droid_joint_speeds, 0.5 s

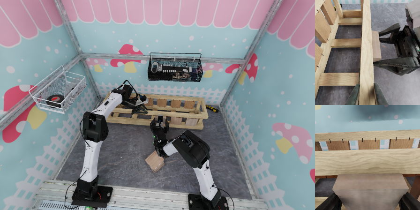R joints 46 123 54 66 47 2, 434 -31 124, 100 -1 -3, -1 -100 -1, 77. L joints -11 132 125 -66 56 71, 459 70 175, -1 -84 -54, -100 1 -1, 19. Camera -105 -41 824, 70 4 -72, 7 -100 1

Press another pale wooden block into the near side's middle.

[-0.04, -0.16, 0.12, -0.67, -0.06, 0.26, 0.61, 0.00, 0.00, 0.00, 0.00, 0.00, 0.00, 1.00]
